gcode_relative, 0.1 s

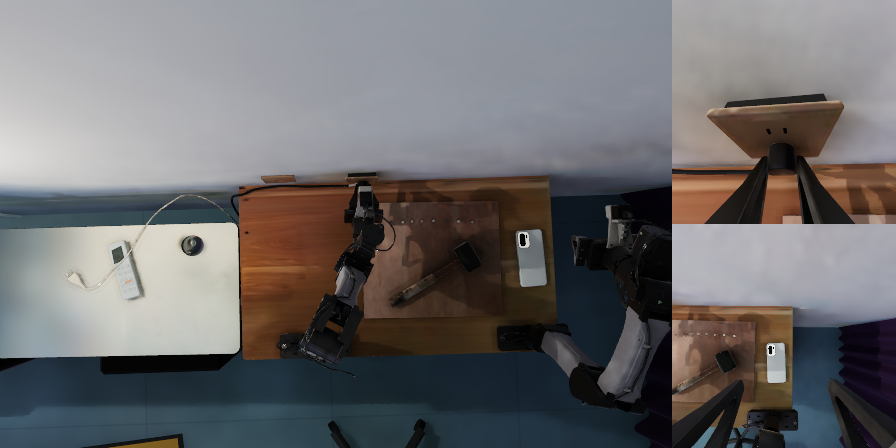R 272 -354 309, 45 -1 -89, 0 -100 2, 92. L 431 160 99, 94 -4 -33, -4 -100 1, 31. Camera 271 238 1450, 5 0 -100, -4 -100 0

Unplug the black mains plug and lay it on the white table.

T2 G91 G1 X-7.6 Y0.7 Z-0.2 A0.0 B0.0 C0.0 S0.0
